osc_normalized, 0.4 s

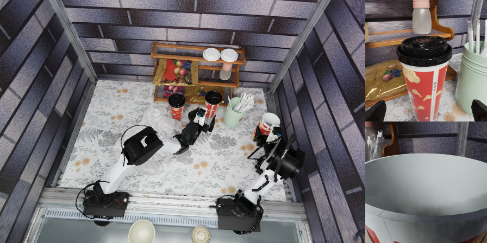R 370 -453 123, 100 0 -5, 0 -100 -2, 78. L 432 -144 138, 89 -45 -1, -45 -89 1, 94. Camera -161 -34 1002, 53 1 -85, 6 -100 2

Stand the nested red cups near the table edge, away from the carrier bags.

[0.001, 0.002, 0.001, 0.000, 0.000, 0.000, -0.62, -0.003, 0.004, -0.002, 0.004, 0.002, -0.006, -0.99]
